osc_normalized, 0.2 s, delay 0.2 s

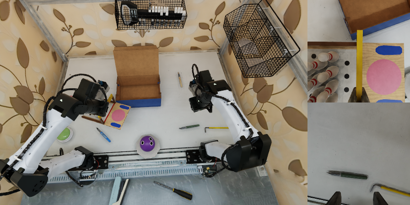R 222 -266 149, 19 5 -98, 26 -97 0, 40. L 216 186 207, 41 -20 -89, -37 -93 4, 6. Camera -141 -33 889, 48 -2 -88, -6 -100 -1

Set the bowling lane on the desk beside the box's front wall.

[-0.003, 0.000, 0.000, 0.000, 0.000, 0.000, 0.13, -0.030, -0.117, -0.017, -0.004, 0.014, 0.032, 1.00]
